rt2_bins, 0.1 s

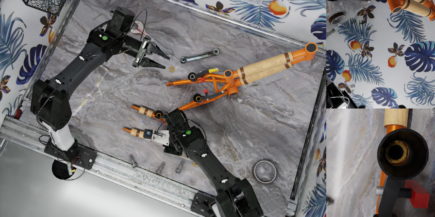R 169 -37 61, -5 31 -95, 99 17 0, 12. L 384 61 273, -2 -98 -21, 84 -13 53, 32. Camera 15 -73 1181, 23 8 -97, 35 -94 0

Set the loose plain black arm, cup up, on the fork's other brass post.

0 128 128 128 128 128 128 255 128 128 128 128 128 128 170
